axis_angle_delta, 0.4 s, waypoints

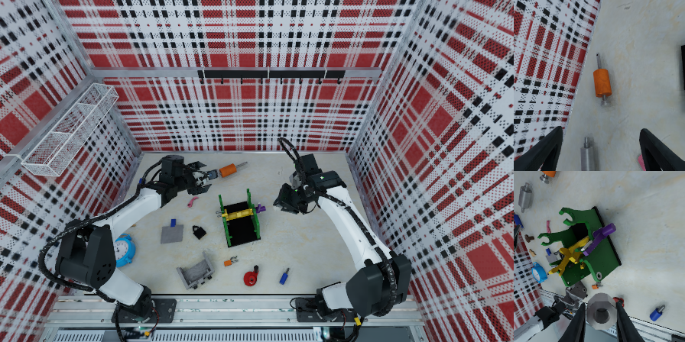R 280 -153 215, 23 48 -84, -19 -83 -53, 27. L 439 130 182, 69 -46 -56, -71 -26 -66, 74. Camera -124 -71 879, 65 0 -76, 0 -100 0

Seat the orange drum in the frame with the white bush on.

right position: -0.7 -9.5 -0.4; rotation: -0.79 -0.60 0.13 26.9; gripper: 0.0
left position: 9.7 -0.9 -7.0; rotation: -0.16 0.87 0.46 25.8; gripper: 7.4
